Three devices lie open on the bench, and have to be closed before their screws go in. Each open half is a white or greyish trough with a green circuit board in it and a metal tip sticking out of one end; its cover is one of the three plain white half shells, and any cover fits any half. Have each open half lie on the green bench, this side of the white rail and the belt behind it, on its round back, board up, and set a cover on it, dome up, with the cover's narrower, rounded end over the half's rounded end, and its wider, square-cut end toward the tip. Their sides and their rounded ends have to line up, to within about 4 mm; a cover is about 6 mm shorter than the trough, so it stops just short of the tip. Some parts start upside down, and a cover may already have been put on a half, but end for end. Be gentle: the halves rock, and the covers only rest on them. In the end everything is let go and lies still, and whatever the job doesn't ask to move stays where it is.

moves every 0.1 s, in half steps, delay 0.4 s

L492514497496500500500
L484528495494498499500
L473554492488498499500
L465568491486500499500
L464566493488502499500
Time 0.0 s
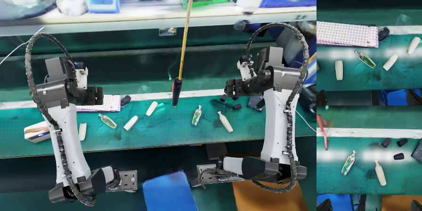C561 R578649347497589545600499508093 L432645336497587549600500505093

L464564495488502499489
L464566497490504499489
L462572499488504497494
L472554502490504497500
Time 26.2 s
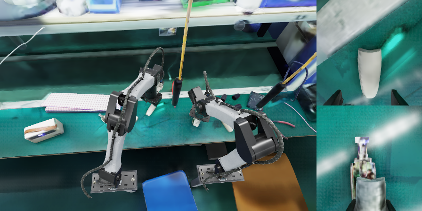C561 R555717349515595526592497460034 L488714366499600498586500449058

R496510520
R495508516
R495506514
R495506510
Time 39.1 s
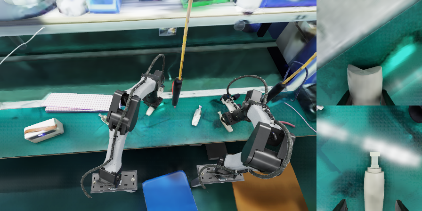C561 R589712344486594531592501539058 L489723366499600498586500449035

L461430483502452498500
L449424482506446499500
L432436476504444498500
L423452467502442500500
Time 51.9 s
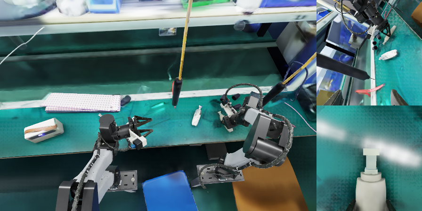C561 R591723344487594532592500538034 L493678321596509526504589455057

L518478477542518498500
L520480478540518497500
L518478479536516497500
L516478481532514497500
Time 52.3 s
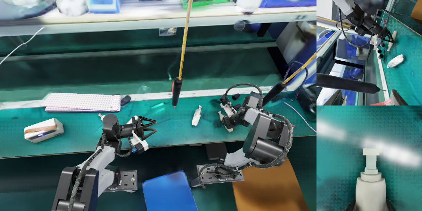C561 R591723344487594532592500538034 L497676319598505518500597474057

L513478483530512499500
L509480485524510498500
L507482489520508498500
L503486488514506497500
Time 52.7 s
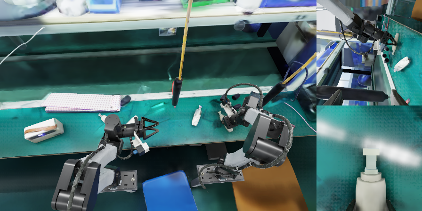C561 R591723344487594532592500538034 L500676317599503512499599487057

L503488488512506499500
L503488488510506499500
L503488488508506499500
L503490490506504499500
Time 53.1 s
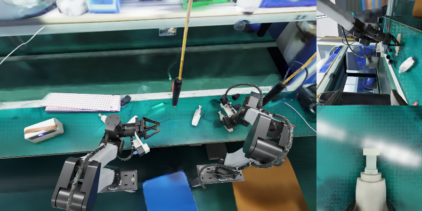C561 R591723344487594532592500538034 L500674317599502510499600493057

L503492494
L502494496
hold
hold
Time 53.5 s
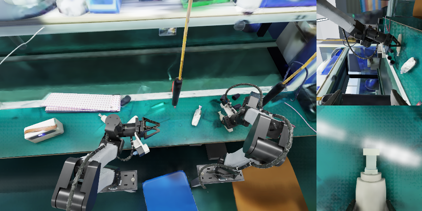C561 R591723344487594532592500538034 L501674316600501508499600496057

hold
hold
hold
R500492498
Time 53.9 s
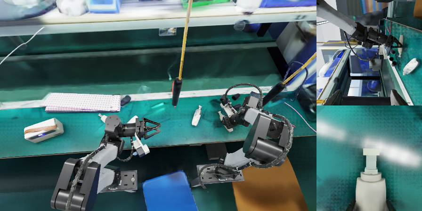C561 R591723344487594532592500538034 L501673315600501507499600498057

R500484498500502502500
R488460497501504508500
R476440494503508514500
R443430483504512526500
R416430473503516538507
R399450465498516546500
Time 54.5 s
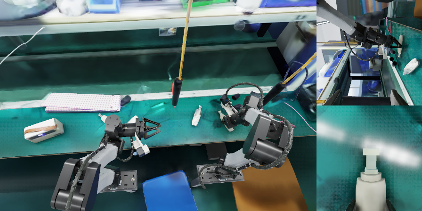C561 R591721345487593533592499538034 L501673315600501507499600498057

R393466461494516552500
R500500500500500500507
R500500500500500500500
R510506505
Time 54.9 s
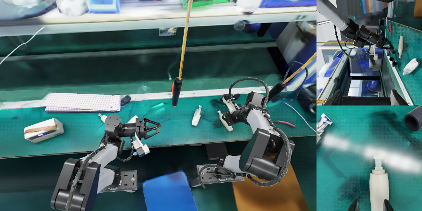C561 R583707345478588542594507534029 L501673315600501507499600498057

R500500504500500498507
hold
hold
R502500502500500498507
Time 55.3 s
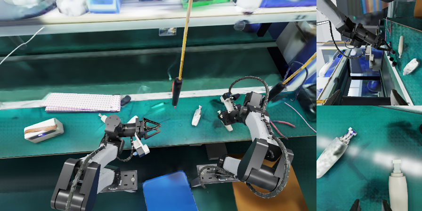C561 R579705344473586543593512533027 L501673315600501507499600498057

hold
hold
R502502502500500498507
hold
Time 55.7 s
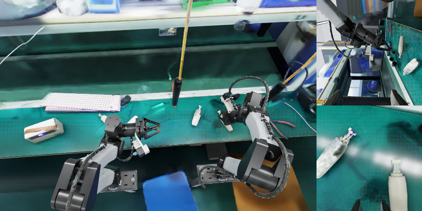C561 R579705344473586543594512533023 L501673315600501507499600498057

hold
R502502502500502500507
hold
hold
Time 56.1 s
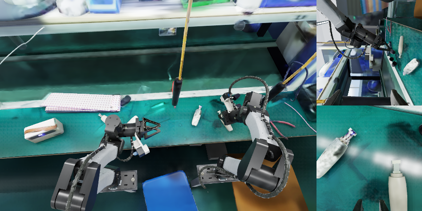C561 R579704344474586543593512534019 L501673315600501507499600498057

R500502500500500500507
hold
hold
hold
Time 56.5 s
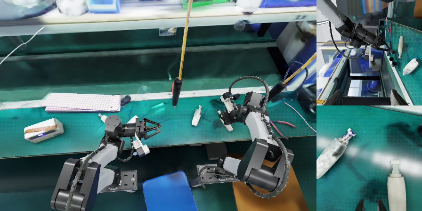C561 R580704344474586544594511533017 L501673315600501507499600498057

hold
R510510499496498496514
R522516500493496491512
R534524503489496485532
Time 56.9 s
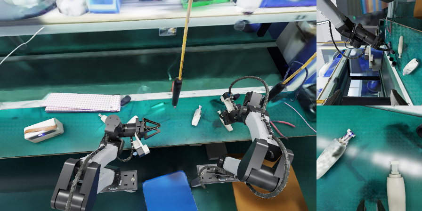C561 R580704344474586544594511533015 L501673315600501507499600498057

R542524506489494483525
R542520506492492481515
R540518503491494483500
R532514503493494485500
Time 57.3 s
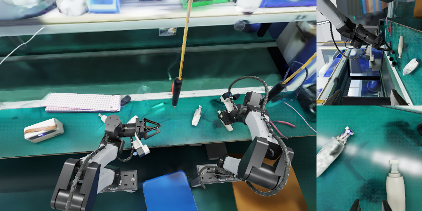C561 R581706345476588541593510534037 L501673315600501507499600498057

R524510500495494490500
R522510500497496492506
R522510500497496492506
R524512502495496492500
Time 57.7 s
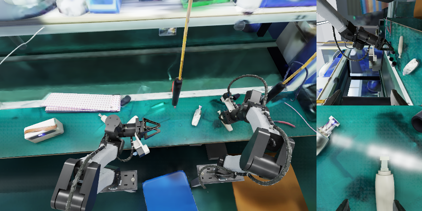C561 R586709345481591536593505536052 L501673315600501507499600498057

R524512502495496490500
R522508502497496492500
R516504499497498494500
R512502499
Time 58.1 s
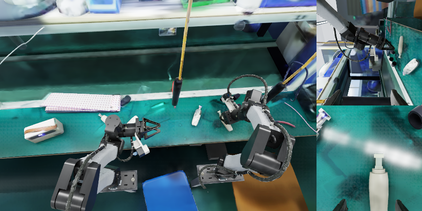C561 R588711345484593534593502537057 L501673315600501507499600498057

R508502499
R506504497
R504504496
R504502496
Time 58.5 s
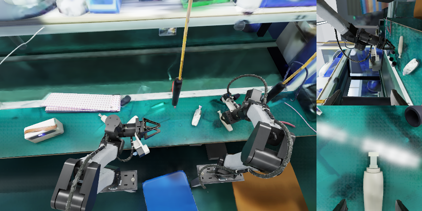C561 R590712346487594533592500538057 L501673315600501507499600498057

R504500496
R502500498
hold
hold
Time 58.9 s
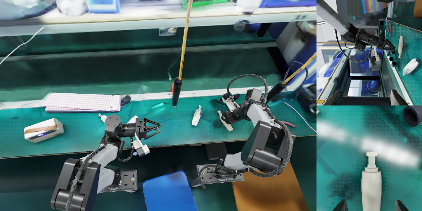C561 R590712346487594532592499539057 L501673315600501507499600498057

hold
hold
R498510498
R498520496500498502500
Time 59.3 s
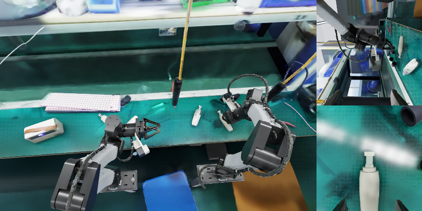C561 R591712346488594532592499539057 L501673315600501507499600498057

R497534492
R497544488
R493546487
R495534492502500504500
R496528498
R496524498
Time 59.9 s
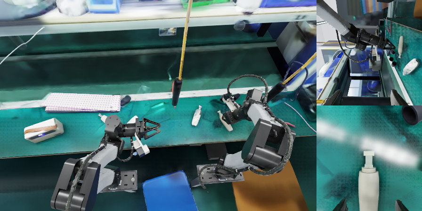C561 R591715346487594531592499539057 L501673315600501507499600498057

R492528495
R491528493
R491528493
R490526495
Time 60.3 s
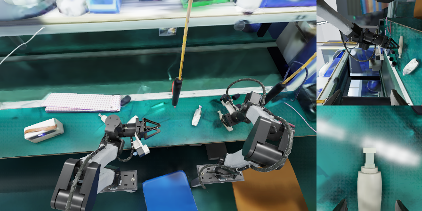C561 R592719345488594532592499539057 L501673315600501507499600498057

R490520495502500504495
R490516495502500504495
R491512493500500504494
R489510493499500506494
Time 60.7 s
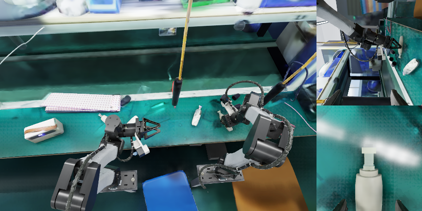C561 R592722345488594531592499539057 L501673315600501507499600498057

R489512491499500506494
R489510491499498506494
R491510491500500504494
R492506495500500504494
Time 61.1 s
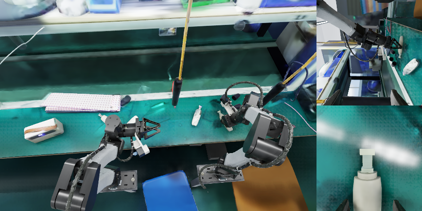C561 R592722346488594532592499539049 L501673315600501507499600498057

R496502498500500502494
R498500500500500502494
R500500500500500500494
R498500498500500500494
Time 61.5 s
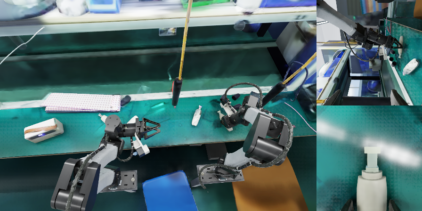C561 R591724344486594532592500539041 L501673315600501507499600498057

R498500498500500500494
R498500498500500500495
R498492498500500502495
R498486498500500502507
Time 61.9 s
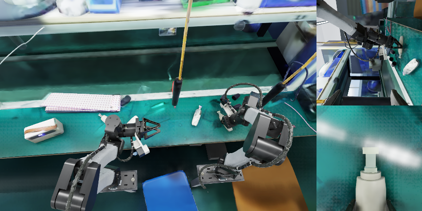C561 R591723345486594532592501539034 L501673315600501507499600498057

R490462497501502506500
R484440499503506510500
R458418494506510521500
R438404497510516527500
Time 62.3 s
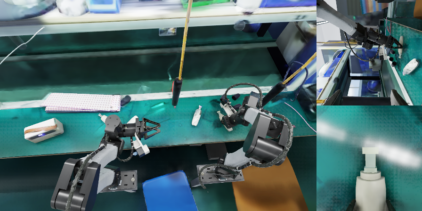C561 R591723345486594532592501539034 L501673315600501507499600498057

R420414491509518535500
R411430486507516541500
R427452486503514536500
R423464479499514540500
